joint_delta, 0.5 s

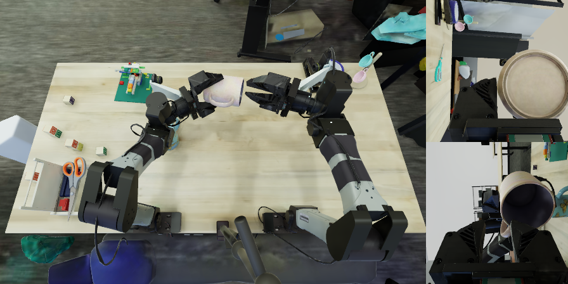R joints 0 76 59 4 -67 76, 351 -68 331, 39 92 -9, -1 -9 -100, 37. L joints -13 89 44 49 46 -98, 392 18 273, 51 -86 5, 5 9 100, 89. Camera -14 35 863, 36 0 -93, 0 -100 0

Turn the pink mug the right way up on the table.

R577549505583592552499 L500500500499500500481
